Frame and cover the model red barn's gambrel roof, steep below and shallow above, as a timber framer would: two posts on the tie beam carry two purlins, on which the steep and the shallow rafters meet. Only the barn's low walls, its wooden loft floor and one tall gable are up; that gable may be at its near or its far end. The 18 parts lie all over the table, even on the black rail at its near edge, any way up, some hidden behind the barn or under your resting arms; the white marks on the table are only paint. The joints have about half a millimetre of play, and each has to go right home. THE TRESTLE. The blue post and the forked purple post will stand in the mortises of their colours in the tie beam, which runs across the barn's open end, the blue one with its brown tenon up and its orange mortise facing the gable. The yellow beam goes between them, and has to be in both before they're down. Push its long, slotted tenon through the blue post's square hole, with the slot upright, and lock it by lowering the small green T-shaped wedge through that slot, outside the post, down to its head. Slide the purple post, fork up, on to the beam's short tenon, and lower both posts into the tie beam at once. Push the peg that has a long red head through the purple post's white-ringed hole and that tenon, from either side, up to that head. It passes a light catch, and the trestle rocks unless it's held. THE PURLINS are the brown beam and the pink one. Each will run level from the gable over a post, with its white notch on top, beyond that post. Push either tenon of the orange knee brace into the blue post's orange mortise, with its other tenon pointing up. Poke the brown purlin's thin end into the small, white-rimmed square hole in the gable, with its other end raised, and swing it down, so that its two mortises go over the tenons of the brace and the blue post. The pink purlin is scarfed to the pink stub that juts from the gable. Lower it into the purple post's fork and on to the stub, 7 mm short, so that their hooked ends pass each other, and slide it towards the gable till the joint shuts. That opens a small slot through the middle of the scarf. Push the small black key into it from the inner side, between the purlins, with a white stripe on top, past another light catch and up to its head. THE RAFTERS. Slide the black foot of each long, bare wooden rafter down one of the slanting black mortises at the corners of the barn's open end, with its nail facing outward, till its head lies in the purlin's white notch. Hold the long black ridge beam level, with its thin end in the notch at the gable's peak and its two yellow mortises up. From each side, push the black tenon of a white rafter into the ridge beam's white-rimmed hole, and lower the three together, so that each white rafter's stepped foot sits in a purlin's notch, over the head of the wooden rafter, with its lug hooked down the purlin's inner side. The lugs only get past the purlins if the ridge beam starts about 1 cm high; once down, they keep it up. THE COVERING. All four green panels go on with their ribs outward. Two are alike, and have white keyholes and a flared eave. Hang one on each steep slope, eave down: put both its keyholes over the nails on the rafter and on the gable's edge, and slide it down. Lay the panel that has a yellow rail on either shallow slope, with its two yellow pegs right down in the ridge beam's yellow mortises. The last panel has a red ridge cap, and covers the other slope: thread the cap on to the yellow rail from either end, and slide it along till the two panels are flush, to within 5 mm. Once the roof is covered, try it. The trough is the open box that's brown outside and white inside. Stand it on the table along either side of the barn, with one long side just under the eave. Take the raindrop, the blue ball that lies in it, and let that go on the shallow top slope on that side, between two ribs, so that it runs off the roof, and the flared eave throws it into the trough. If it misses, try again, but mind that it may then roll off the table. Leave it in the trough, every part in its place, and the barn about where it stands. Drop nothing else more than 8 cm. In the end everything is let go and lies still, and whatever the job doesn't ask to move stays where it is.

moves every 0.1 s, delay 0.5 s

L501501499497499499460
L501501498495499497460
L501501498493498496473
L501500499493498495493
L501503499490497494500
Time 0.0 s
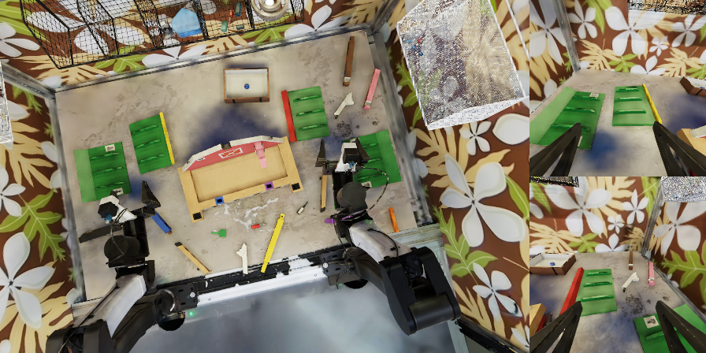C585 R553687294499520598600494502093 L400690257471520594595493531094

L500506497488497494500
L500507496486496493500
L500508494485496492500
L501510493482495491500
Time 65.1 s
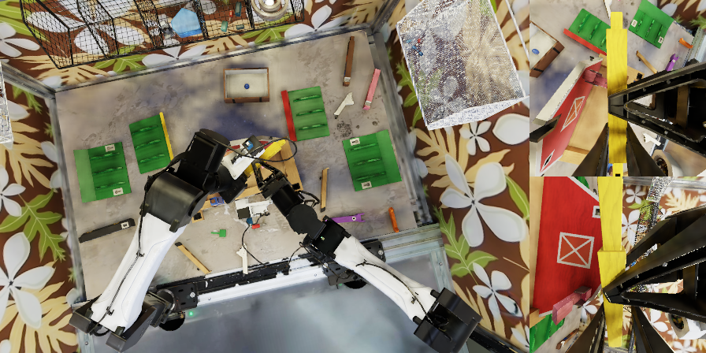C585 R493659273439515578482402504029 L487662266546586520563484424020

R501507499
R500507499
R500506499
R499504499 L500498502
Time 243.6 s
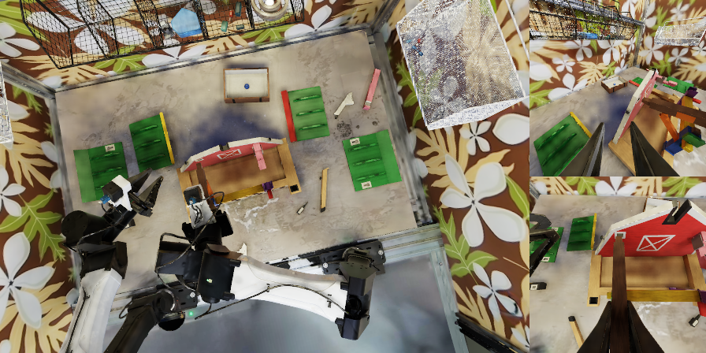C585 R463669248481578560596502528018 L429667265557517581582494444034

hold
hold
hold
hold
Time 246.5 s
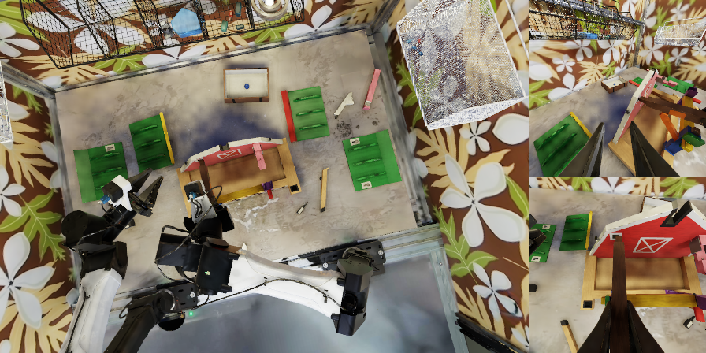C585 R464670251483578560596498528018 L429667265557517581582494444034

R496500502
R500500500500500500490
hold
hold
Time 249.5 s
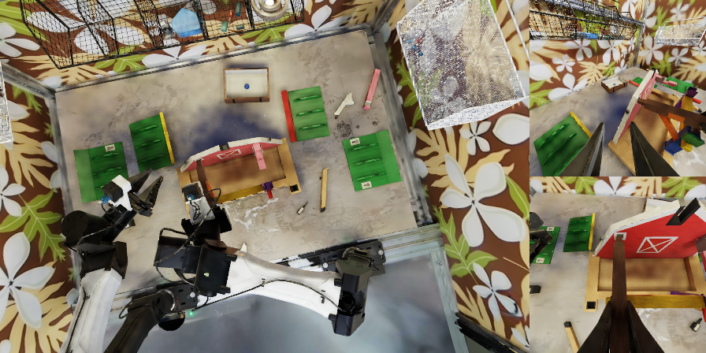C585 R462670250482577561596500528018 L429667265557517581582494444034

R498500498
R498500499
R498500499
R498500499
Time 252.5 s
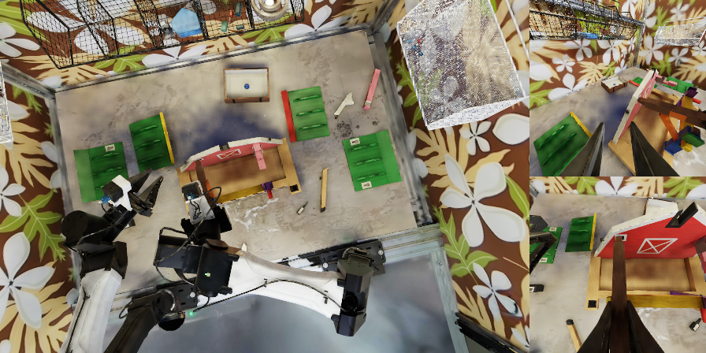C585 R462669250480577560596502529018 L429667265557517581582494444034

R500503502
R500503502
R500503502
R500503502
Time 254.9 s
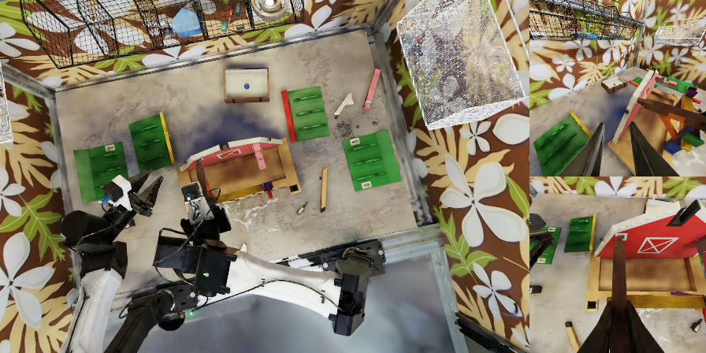C585 R461670250481577561596501528018 L429667265557517581582494444034

R506499498
R505499498
R505499497
R505499496
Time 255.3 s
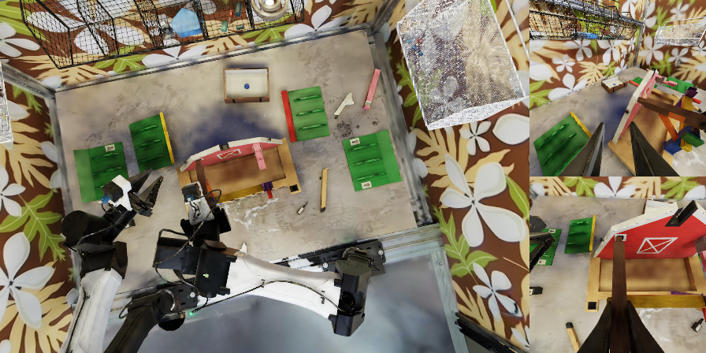C585 R462670250481576562596501527018 L429667265557517581582494444034

R505499496
R505499496
R505499496
R504498496
R504497496
R503497497
R503497497
R503497497
R502497497
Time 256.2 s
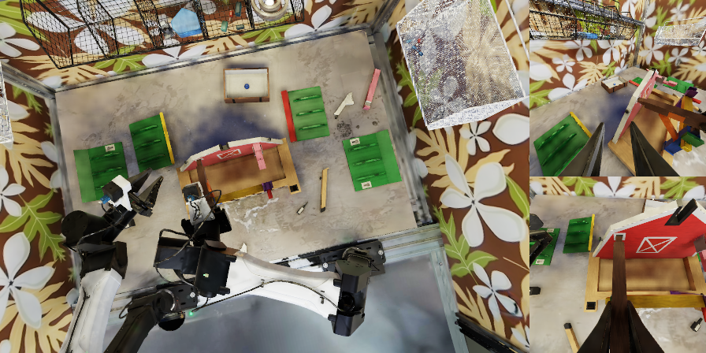C585 R462670250482576562596500527018 L429667265557517581582494444034

R501497498
R500498499
R499498499
R498498500
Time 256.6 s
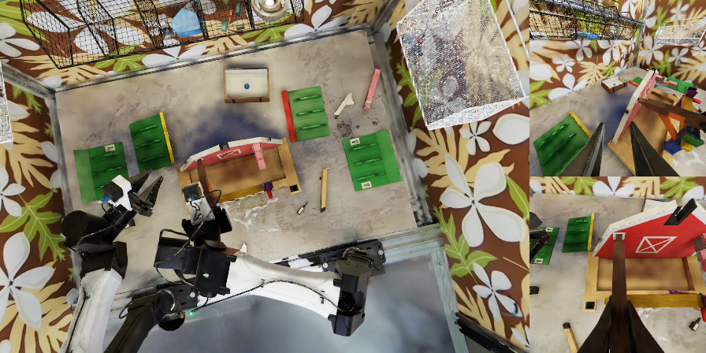C585 R462670250483576562596499528018 L429667265557517581582494444034

hold
hold
hold
hold
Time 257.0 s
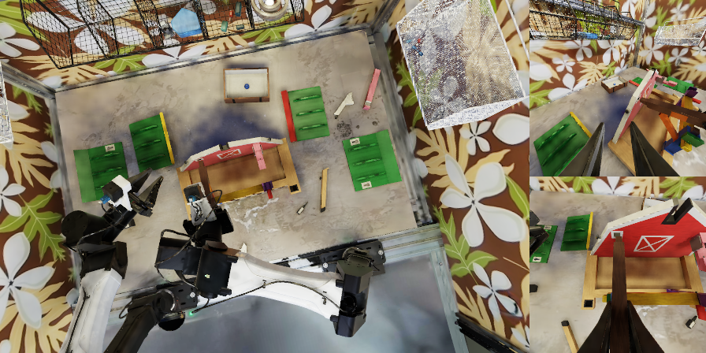C585 R463670250483577561596499528018 L429667265557517581582494444034

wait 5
R497500499
R496500498500501502490
R497500501
R497500504
R497501505
R497501505
R497501506
R497502506
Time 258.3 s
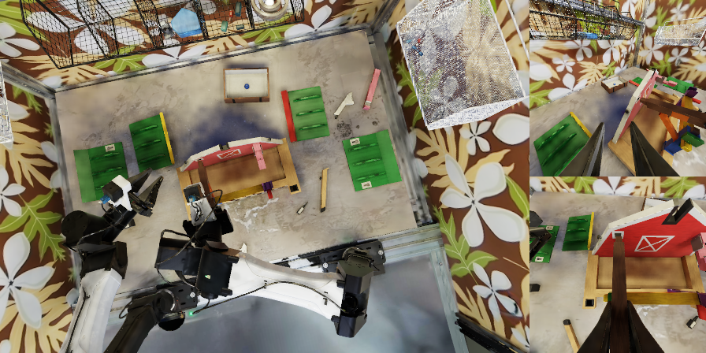C585 R463670249482577561596500528018 L429667265557517581582494444034

R497502505
R496502503
R496502503
R496501503
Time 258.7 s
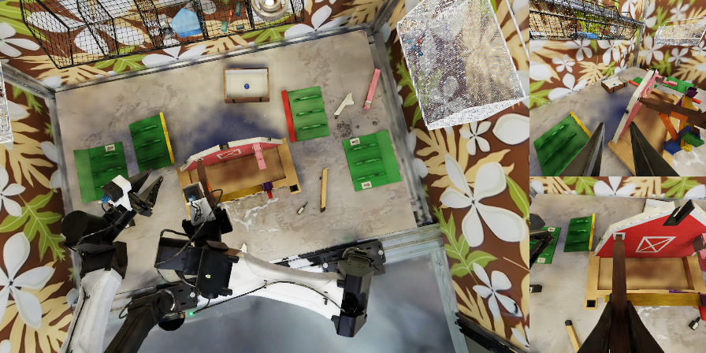C585 R463669250481577561596501528018 L429667265557517581582494444034

R497501503
R497502503
R497503503
R498503503
R498502502
hold
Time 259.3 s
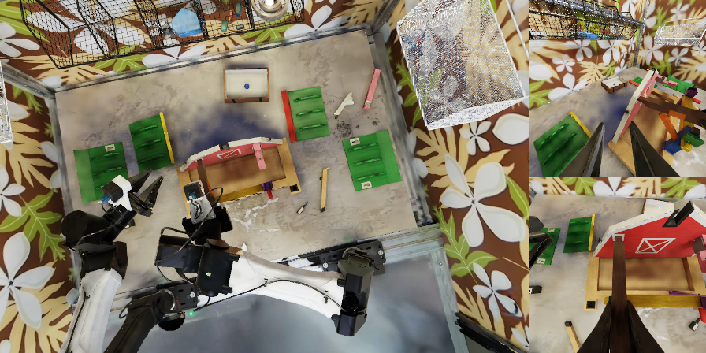C585 R463669251481577561596501528018 L429667265557517581582494444034

hold
hold
hold
R499501501
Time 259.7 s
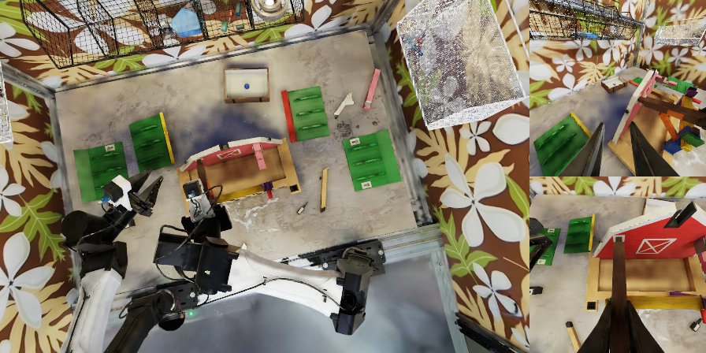C585 R462669251481577560596502528018 L429667265557517581582494444034

R499502503501500499490
R499502504
R499501505
R498500505
R498500505
R498501502501499500490
R498502500502499501490
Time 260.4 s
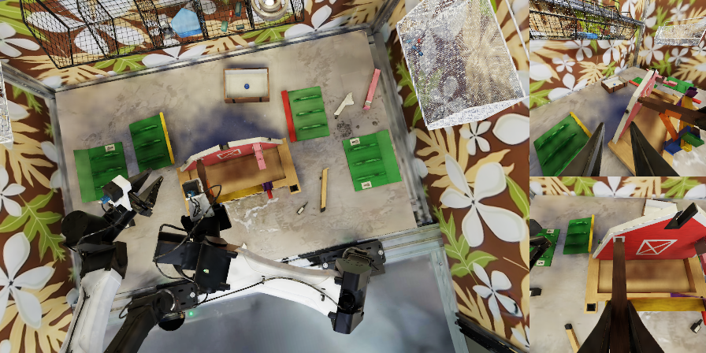C585 R462670252482577561596501527018 L429667265557517581582494444034

R499503499503499501490
R499504500504499502490
R500504500505499502490
R501503498505499502490
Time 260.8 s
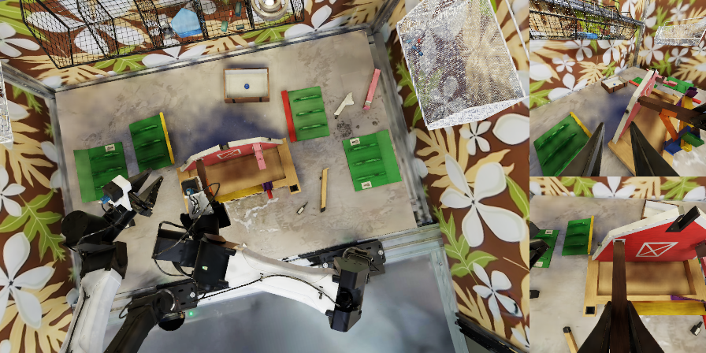C585 R461670253482577562596500527018 L429667265557517581582494444034

R501503496504498502490
R502502496503498502490
R501503496503498502490
R501504496504499502490
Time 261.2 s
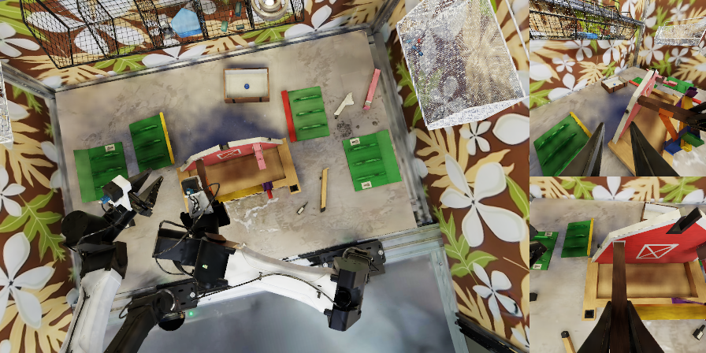C585 R461671254482575564596500527018 L429667265557517581582494444034

R501504496505499502490
R500500500500500500490
R500500500500500500490
hold
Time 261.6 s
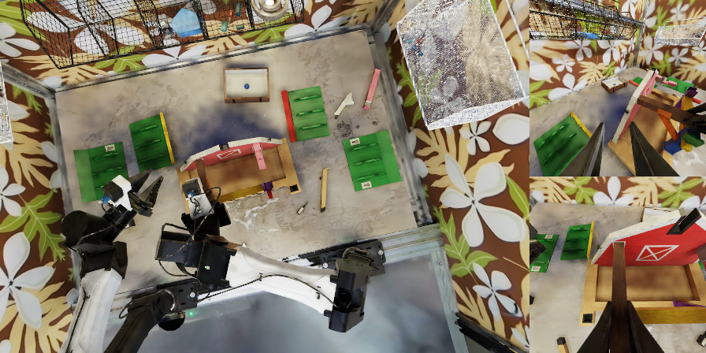C585 R461672254481572567596500527018 L429667265557517581582494444034

hold
hold
R501499498497500500490
R503498497495500500490
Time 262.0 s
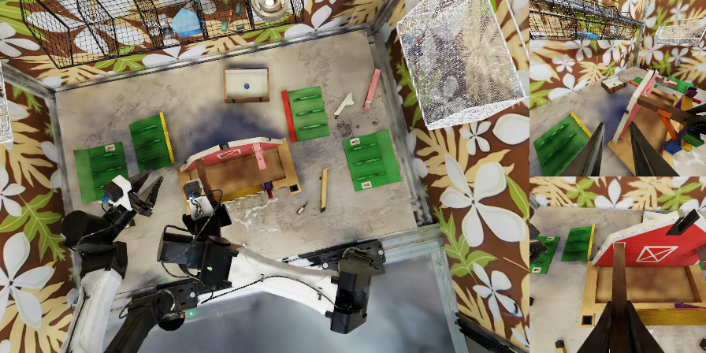C585 R461672254480570569596500527018 L429667265557517581582494444034

R503498497495500500490
R502499496496500500490
R502500496497500500490
R502500497
R502500498
R502499498
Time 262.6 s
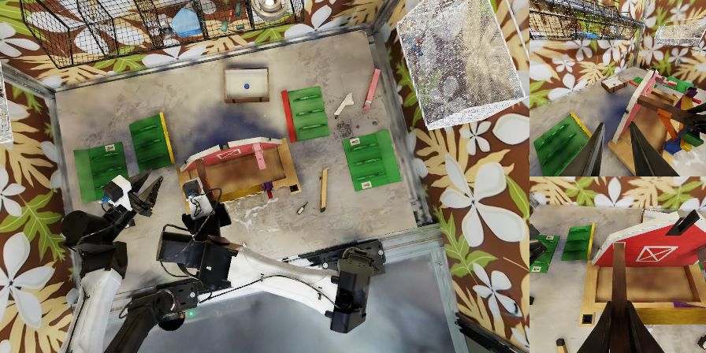C585 R461672254481571568596500528018 L429667265557517581582494444034

R501500498
R501500498
R501500498
hold
hold
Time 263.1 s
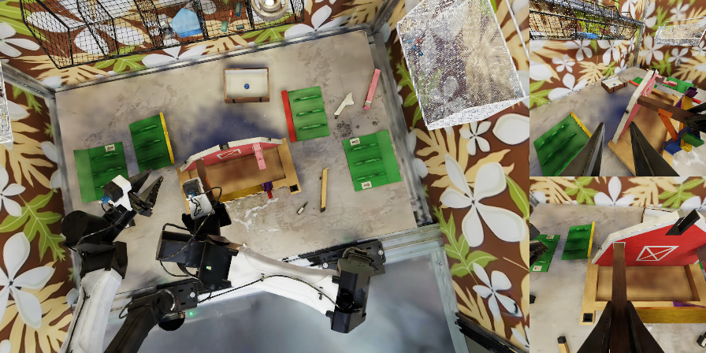C585 R461672254481572567596500528018 L429667265557517581582494444034

hold
R501502498501499500490
R501503497502498501490
R501504497504499501490
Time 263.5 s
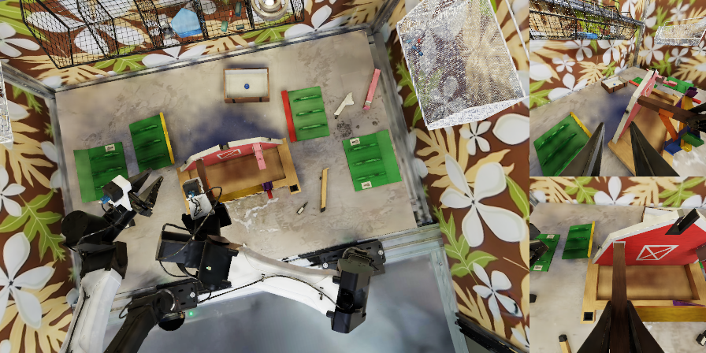C585 R461672254481573566596501528018 L429667265557517581582494444034

R502505498504499501490
R502505497505499501490
R502505497505499501490
R502505497505499501490
R502506497506499500490
R502507497506499501490
R501507496506500501490
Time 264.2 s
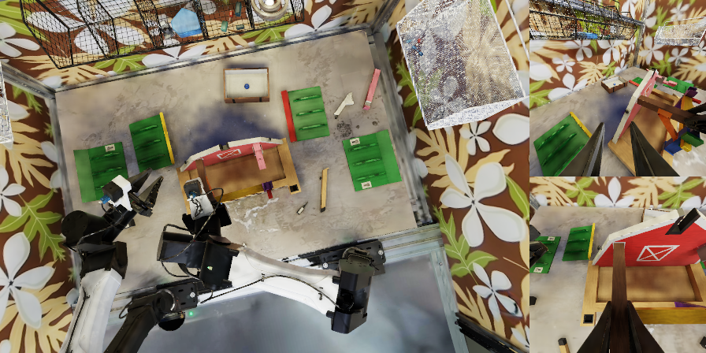C585 R461672254480571568596501527018 L429667265557517581582494444034

R501507496505500500490
R501507496
R502508496
R502508496
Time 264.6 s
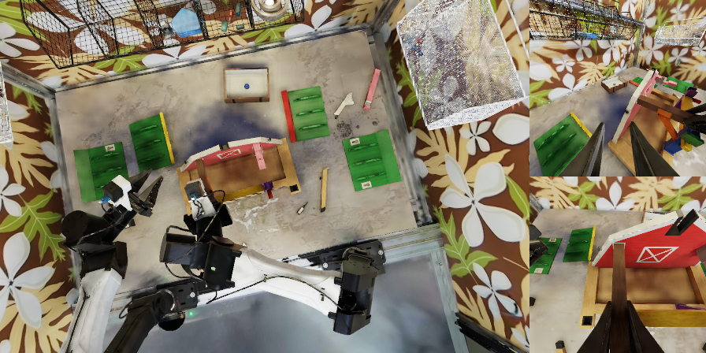C585 R461673254478568570596502528018 L429667265557517581582494444034

R502508496
R500500500500500500490
hold
hold
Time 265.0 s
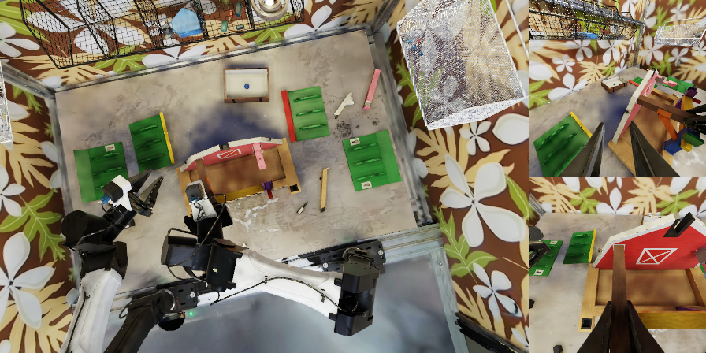C585 R461672254478566572596501528018 L429667265557517581582494444034

hold
R500502499501500500490
R500504499502500500490
R501505499504500501490
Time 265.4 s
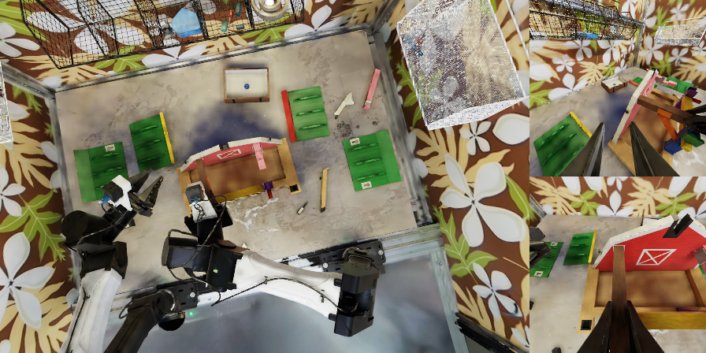C585 R461672254478564573596501528018 L429667265557517581582494444034

R501507499505500501490
R501508499506500501490
R501509498505500501490
R501509498504500500490
R501510498
R501507499501501500490
R500505500501501501490
R500503501502501502490
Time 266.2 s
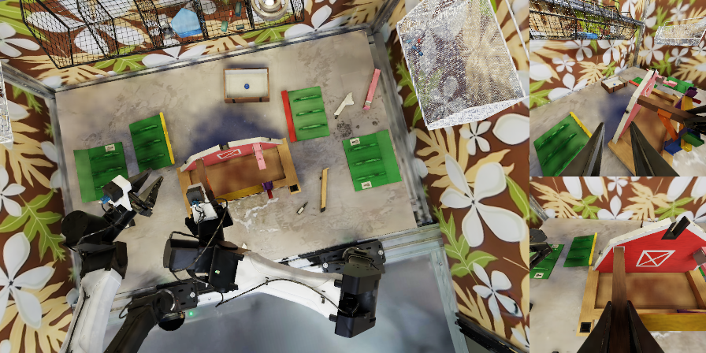C585 R461672254477561576596501528018 L429667265557517581582494444034

R500501502502501503490
R500501502502501503490
R500501502502501502490
R500501502502501502490
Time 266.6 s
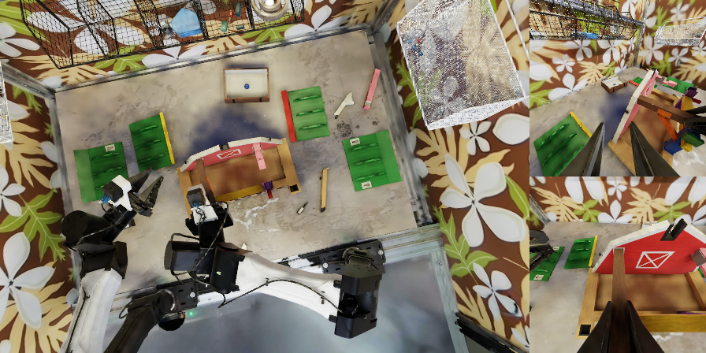C585 R461672254477559578596501528018 L429667265557517581582494444034

R500501502502501502490
R500501502502501502490
R500501502502501502490
R500501502
hold
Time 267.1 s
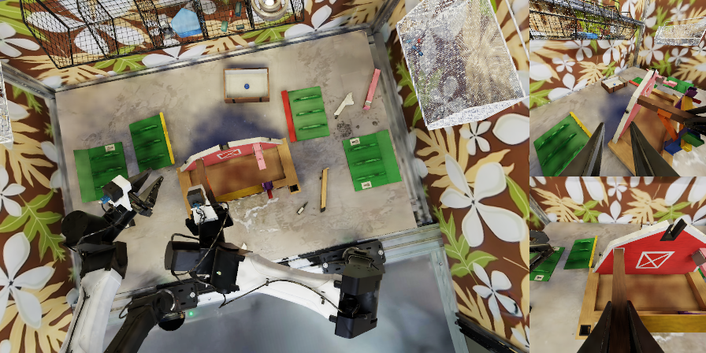C585 R461672254476558578596502528018 L429667265557517581582494444034

R500501502
R500504500500501501490
R500507499
R501509498499500500490
R501512497
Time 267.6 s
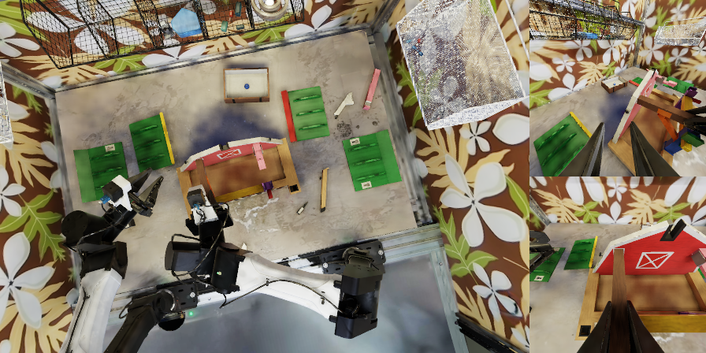C585 R461672254476558578596502528018 L429667265557517581582494444034

R501514496498500499490
R501514496
R501514496
R501514496
R501514496
R501513496
R501511496
R501511496
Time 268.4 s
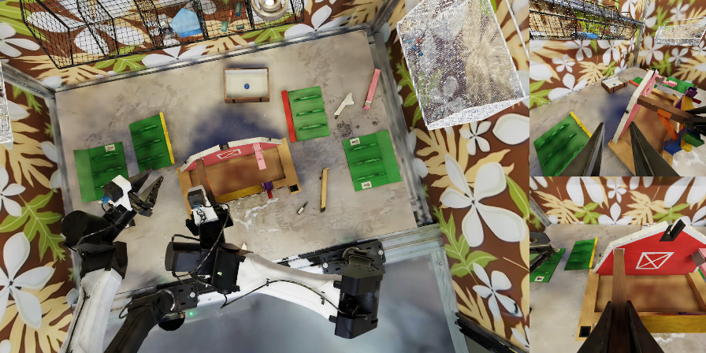C585 R461672254476557579596502528017 L429667265557517581582494444034

R501511496
R501512496
R501511496
R501511496
R501511496
R501511496
R501512496
R501511498
R502510499499500498490
R502509499
R502509499
R501507500499500499490
R501504501500501500490
R500502502
R500500503501501502490
R500500502
R500500503
R500500503
R500500503
R500500503
R500500503
R500499502
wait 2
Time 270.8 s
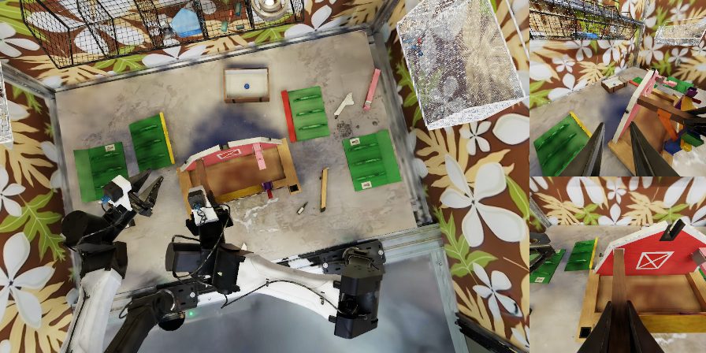C585 R461673254476556579596503527017 L429667265557517581582494444035

R500502499499499499490
R500505498
R500505498
R500507497498498497490
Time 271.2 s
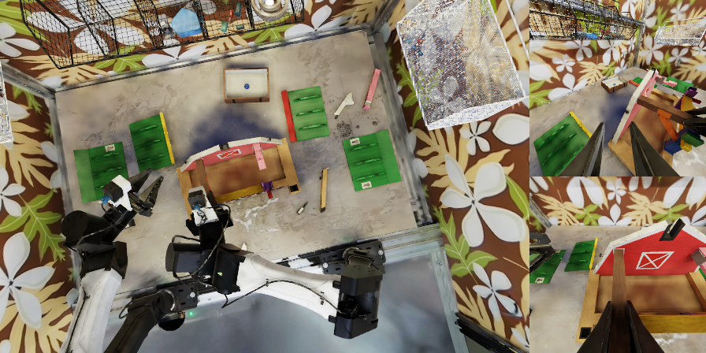C585 R461673254476556579596503527018 L429667265557517581582494444035

R501510496497498496490
R501510496497498496490
R501509496497498496490
R500507497498498497490
R500504498498498498490
R500502499499499499490
R499500500
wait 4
R500503499
R500506498498498498490
R501508498498498497490
R501511498498498496490
R502513497497498496490
R502513497497498496490
R502512497497498496490
R502512497497498496490
R502512497497498496490
R501511497497498496490
R501510497497498496490
R502510497497498496490
R501509498497498496490
R501510497497498496490
R501509497497498496490
R501510497497498496490
R501509497497498496490
R501509497497498496490
R501509498497498496490
R501508498498498496490
R501507498498498497490
R501507498498498497490
R501507498498498497490
R500505499499498498490
R500502500
R500500500500499500490
R499498501
R499498501
R499498501
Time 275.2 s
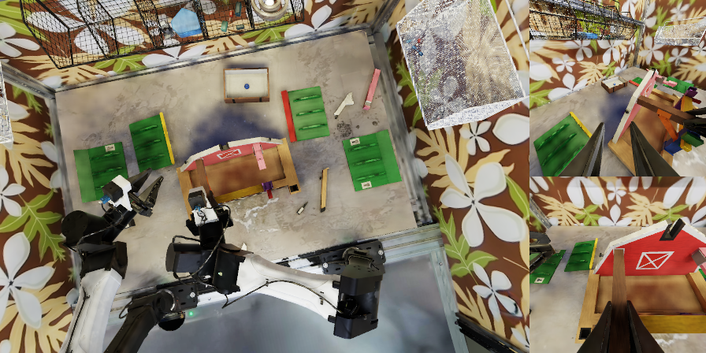C585 R461673254476555580596503527018 L429667265557517581582494444035

R499498501
R499498501
R499498501
R499498501
R499498501
R499498501
R500497500499500500490
R500496500498500500490
R501495499496500499490
R501495498495500499490
R501496498496500499490
R501497498
R501498498
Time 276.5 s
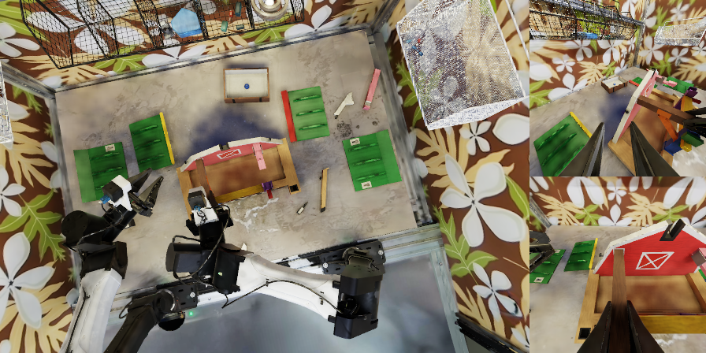C585 R461673254476555580596502528018 L429667265557517581582494444035

R501499498
R501498498
R501499498
R501499499
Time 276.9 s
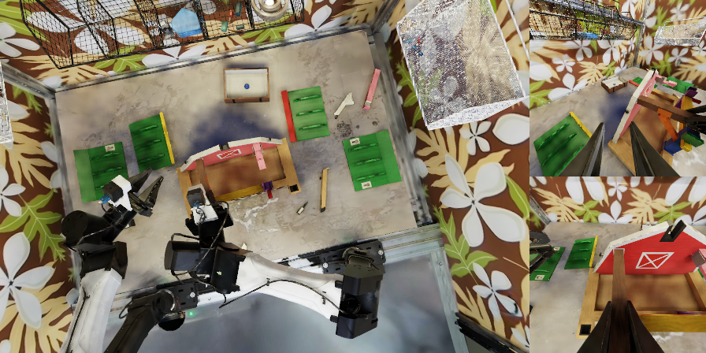C585 R461672254476559577596502528018 L429667265557517581582494444035

hold
hold
hold
hold
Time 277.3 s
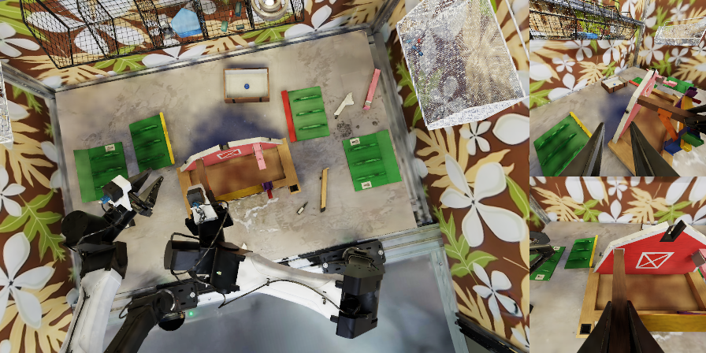C585 R461672254476559577596502528018 L429667265557517581582494444035

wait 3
R501500499502500500490
R500501498503500501490
R501502498504500501490
R501503497504500501490
R501503497504499501490
R501503498505499500490
R501503498505499500490
R502502498505499500490
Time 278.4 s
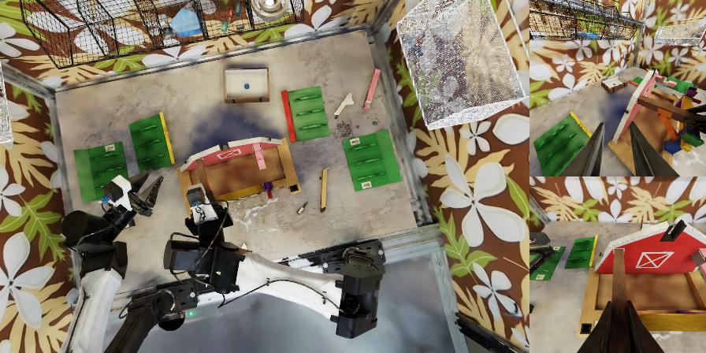C585 R461672254476559577596502528017 L429667265557517581582494444035

R502502498504499499490
R502501499503498498490
R502500499502498498490
R502500498502498498490
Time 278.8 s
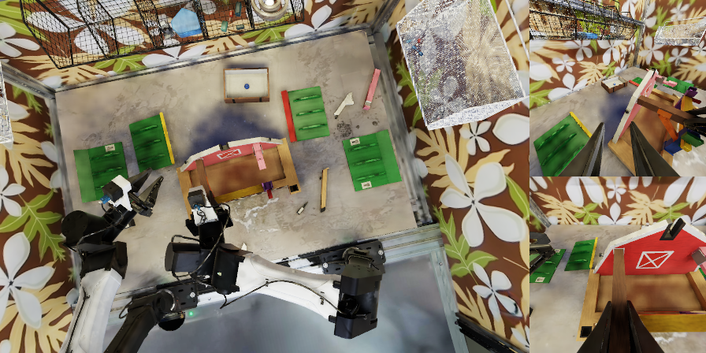C585 R461673254476556579596503527018 L429667265557517581582494444035

R502500498502498498490
R502500499502498498490
R502499499501498498490
R502499499
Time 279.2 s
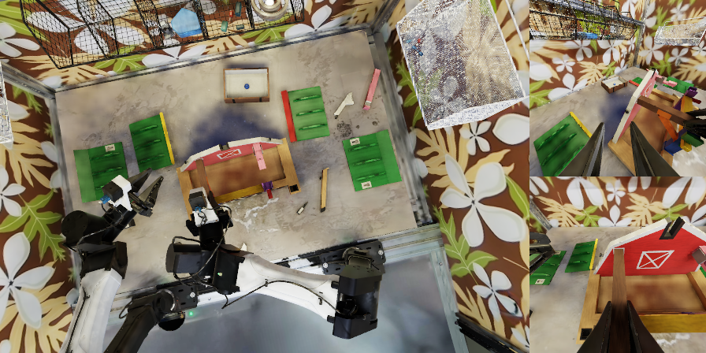C585 R461673254476555580596504526018 L429667265557517581582494444035

R502499499
R501499499
hold
hold
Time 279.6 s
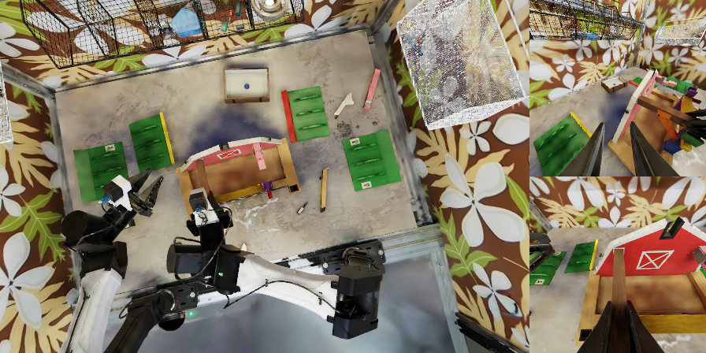C585 R461674254476553581596504527018 L429667265557517581582494444035

hold
hold
R501500499501500500490
R500501500502500500490
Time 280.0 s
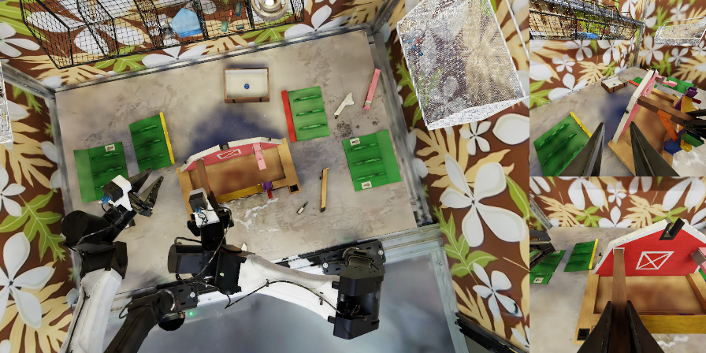C585 R461674254475553581596502528018 L429667265557517581582494444035

R500502500503500501490
R499503499503500501490
R499503500504500501490
R499503500504500501490
R499503500504500501490
R499503499504501501490
R499503499504501501490
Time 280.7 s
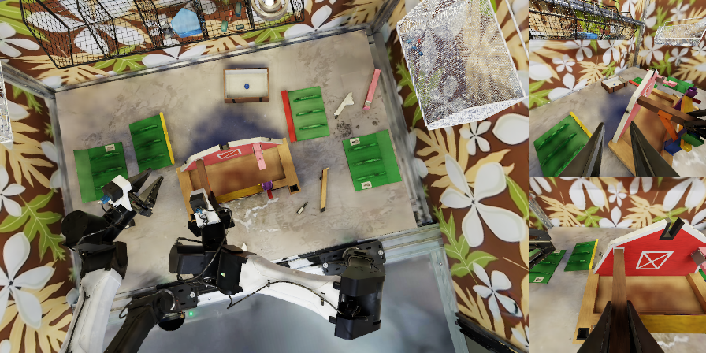C585 R462674254475553581596502528018 L429667265557517581582494444035

R499503500504501501490
R499503501503501501490
R498502501
R499502501
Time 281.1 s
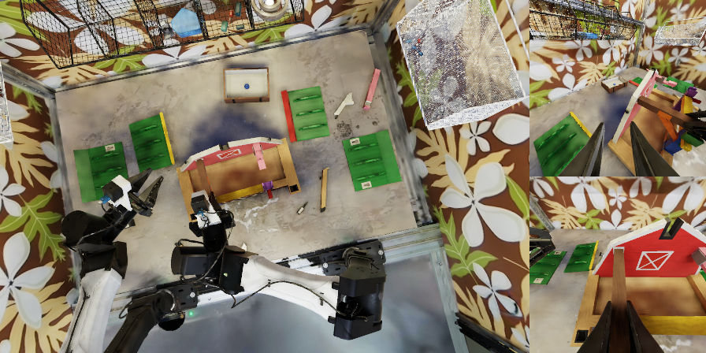C585 R462675254474550583596502529018 L429667265557517581582494444035

R499502501
R499502501
R499502501
R499502501
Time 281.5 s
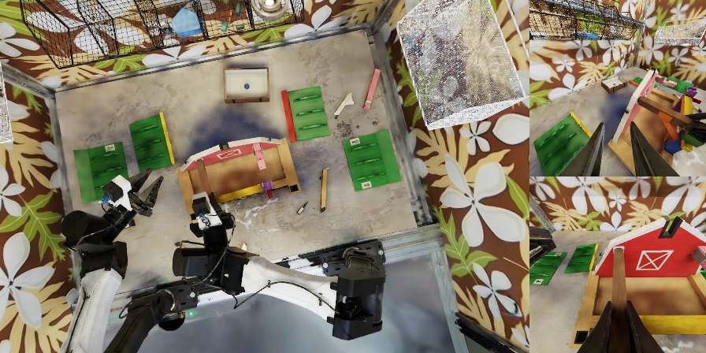C585 R462675253474548584596503529018 L429667265557517581582494444035

R499502501
R499502501
R499502501
hold
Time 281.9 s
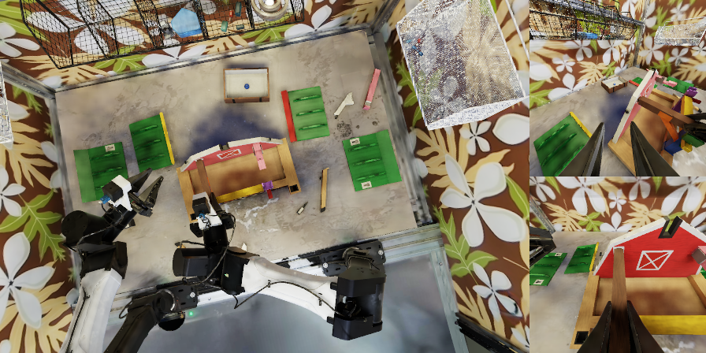C585 R462675253474548584596503528018 L429667265557517581582494444035

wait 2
R500499502
R500498502500500501490
R500498502500500501514
R500498502500500501513
R500498502499500501511
R498498501
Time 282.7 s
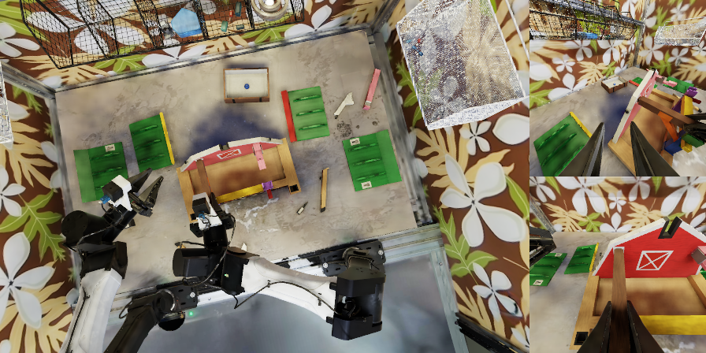C585 R462675253474547584596503528018 L429667265557517581582494444035

R498498501
R498498500
R498498500
R498498501
